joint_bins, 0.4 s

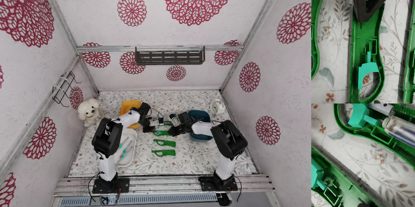R joints 28 106 54 -5 -28 11, 325 -50 15, 21 62 -76, 46 -75 -48, 0. L joints -26 110 77 -41 27 60, 327 58 48, -1 -50 -86, -100 0 1, 22. Camera -121 56 880, 64 -1 -77, -2 -100 0

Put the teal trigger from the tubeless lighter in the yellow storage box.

128 128 128 127 129 127 0 128 128 129 128 128 129 64
